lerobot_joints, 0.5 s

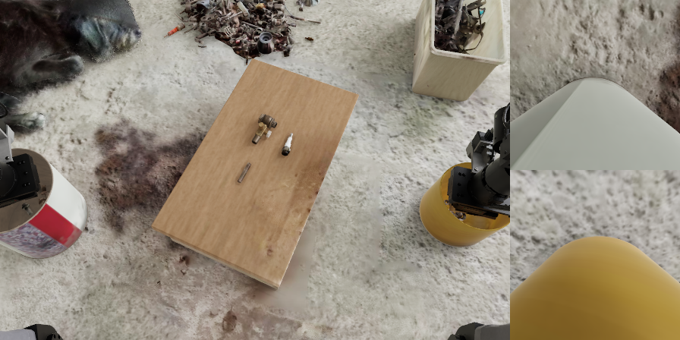R joints -15 92 54 -47 0 0, 272 -378 49, 8 -2 -100, -26 -97 -1, 20. L joints 19 87 57 -45 1 -1, 291 416 84, 24 8 -97, 34 -94 0, 30. Camera 2 -3 723, 46 1 -89, 0 -100 -1
{"right_j1.pos": -15.0, "right_j2.pos": 91.6, "right_j3.pos": 54.5, "right_j4.pos": -47.2, "right_j5.pos": 0.3, "right_j6.pos": 0.3, "right_grip.pos": 22, "left_j1.pos": 19.2, "left_j2.pos": 86.6, "left_j3.pos": 56.6, "left_j4.pos": -44.6, "left_j5.pos": 0.7, "left_j6.pos": -0.6, "left_grip.pos": 33}

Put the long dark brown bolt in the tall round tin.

{"right_j1.pos": -15.0, "right_j2.pos": 91.6, "right_j3.pos": 54.5, "right_j4.pos": -47.2, "right_j5.pos": 0.3, "right_j6.pos": 0.3, "right_grip.pos": 21, "left_j1.pos": 19.5, "left_j2.pos": 86.6, "left_j3.pos": 54.7, "left_j4.pos": -41.6, "left_j5.pos": 0.9, "left_j6.pos": 0.0, "left_grip.pos": 28}
